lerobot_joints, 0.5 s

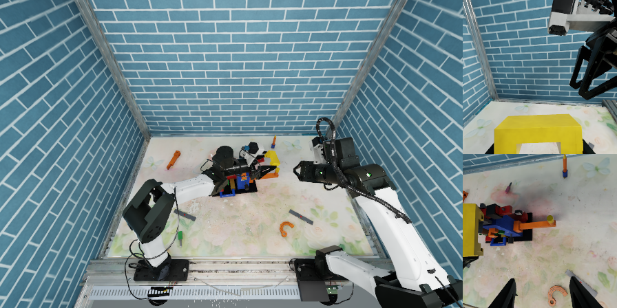R joints 14 61 76 -63 -7 16, 265 -216 302, 60 27 -75, 10 -96 -26, 50. L joints -41 101 64 40 37 1, 315 -109 298, 19 -98 4, -98 -19 -4, 60. Camera -123 35 861, 64 0 -77, 0 -100 -1
{"right_j1.pos": 14.1, "right_j2.pos": 61.0, "right_j3.pos": 76.1, "right_j4.pos": -63.3, "right_j5.pos": -6.9, "right_j6.pos": 16.3, "right_grip.pos": 53, "left_j1.pos": -41.3, "left_j2.pos": 101.1, "left_j3.pos": 63.8, "left_j4.pos": 40.0, "left_j5.pos": 37.4, "left_j6.pos": 1.0, "left_grip.pos": 64}

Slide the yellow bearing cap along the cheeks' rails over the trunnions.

{"right_j1.pos": 25.6, "right_j2.pos": 59.3, "right_j3.pos": 76.4, "right_j4.pos": -58.4, "right_j5.pos": -2.1, "right_j6.pos": 30.3, "right_grip.pos": 54, "left_j1.pos": -42.1, "left_j2.pos": 105.2, "left_j3.pos": 61.2, "left_j4.pos": 55.2, "left_j5.pos": 44.5, "left_j6.pos": 6.0, "left_grip.pos": 20}
